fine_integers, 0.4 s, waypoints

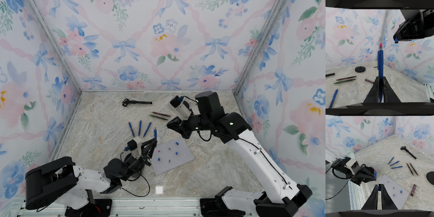R 233 -58 343, 28 78 -56, 88 -44 -17, 8. L 215 9 239, 69 -68 24, -72 -66 19, 9. Camera -126 -18 888, 63 -1 -78, -1 -100 1
23309,-5768,34267,-20428,-11313,-9373,820,21516,857,23853,15180,-4542,17793,892

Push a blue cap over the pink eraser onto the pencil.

24802,-2456,35732,-21808,-9807,-9230,0,21531,879,23857,15174,-4537,17796,0
